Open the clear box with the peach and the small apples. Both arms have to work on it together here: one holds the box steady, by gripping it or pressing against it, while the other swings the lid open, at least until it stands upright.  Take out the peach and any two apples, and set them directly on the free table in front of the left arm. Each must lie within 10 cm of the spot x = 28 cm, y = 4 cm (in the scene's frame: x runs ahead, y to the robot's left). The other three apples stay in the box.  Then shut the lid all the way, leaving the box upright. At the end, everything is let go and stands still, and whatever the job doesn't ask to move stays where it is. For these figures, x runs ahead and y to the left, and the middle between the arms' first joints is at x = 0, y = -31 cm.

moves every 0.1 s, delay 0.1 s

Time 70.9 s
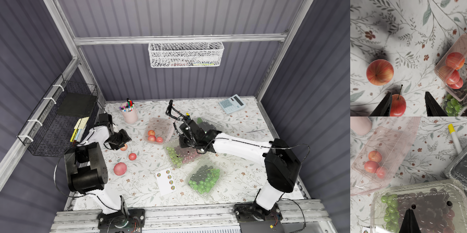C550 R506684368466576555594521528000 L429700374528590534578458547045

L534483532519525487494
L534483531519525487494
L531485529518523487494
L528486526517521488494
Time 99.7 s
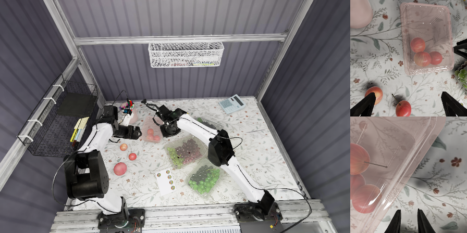C550 R485706388482596523592508537024 L439685379531585543595477477092

R500499501500500500494
R499498501501500500494
R499498501501500501494
R499499501501500501494
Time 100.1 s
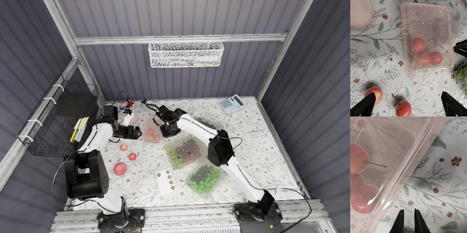C550 R485706388483596523593508537015 L439685379531585543595477477092

R499499501500500501495
R499498501500500501495
R499498501500500501495
R499498501500500501495
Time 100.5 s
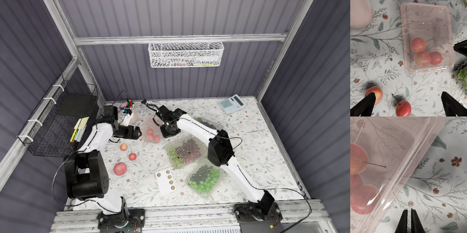C550 R485706388483596523593508537005 L439685379531585543595477477092

R499498501
R499498500
R499498500
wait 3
L500506511500498500495
L500512523500497500495
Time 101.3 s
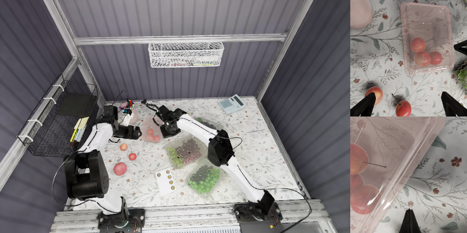C550 R485706388483596523593508537000 L439685379531585543595477477091

L499516534500496500494
L499514543502496501494
L498509546504496501494
L498507547505495502494
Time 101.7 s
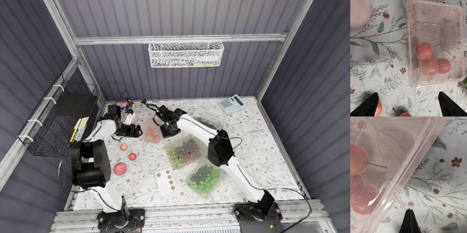C550 R485706388482596523593508537000 L439692386531586541595475480083

L498510542504495502494
L498514537503495502494
L499520526503496501494
L500523518503497501494
